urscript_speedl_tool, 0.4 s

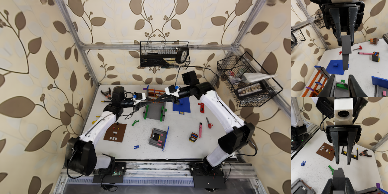R 88 541 425, -93 35 -6, -17 -30 94, 15. L 16 572 434, 97 13 19, 13 36 -93, 22. Camera 889, -1 78 63, 100 1 0

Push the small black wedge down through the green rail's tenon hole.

speedl(in_tool([0.001, 0.000, -0.001, 0.00, 0.00, -0.01]), a=5) # right
rq_move(255) # right
speedl(in_tool([0.000, 0.000, 0.001, 0.00, 0.00, 0.00]), a=5) # left
rq_move(193) # left
